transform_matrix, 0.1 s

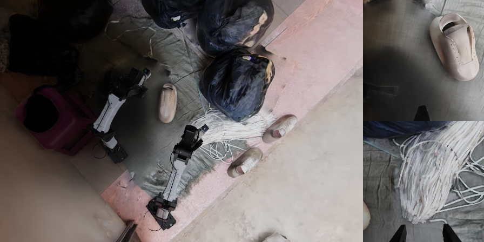R 439 -12 228, 51 2 -86, 5 -100 1, 41. L 350 364 285, 27 8 -96, 29 -96 0, 0. Camera 329 -10 1489, 7 9 -99, 79 -61 0
right matrix: 0.857 0.053 0.512 0.439 0.049 -0.999 0.021 -0.012 0.513 0.007 -0.858 0.228; gripper: 0.041
left matrix: 0.918 0.290 0.269 0.350 0.280 -0.957 0.077 0.364 0.280 0.005 -0.960 0.285; gripper: 0.000

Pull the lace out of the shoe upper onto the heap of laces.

right matrix: 0.861 0.044 0.507 0.433 0.045 -0.999 0.012 -0.015 0.507 0.013 -0.862 0.234; gripper: 0.043
left matrix: 0.918 0.291 0.268 0.350 0.281 -0.957 0.076 0.364 0.279 0.006 -0.960 0.284
